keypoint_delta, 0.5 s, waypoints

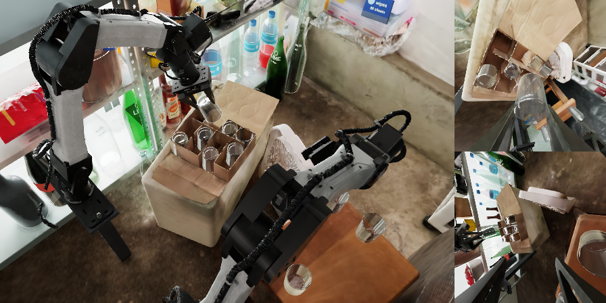R 204 724 447, -24 78 58, 52 60 -61, 75. L -60 760 673, 38 92 -10, 93 -37 8, 46. Camera 960, 0 83 56, 100 0 0

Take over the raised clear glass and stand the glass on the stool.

R482500502469396523436456569 L506485468540443472636425484
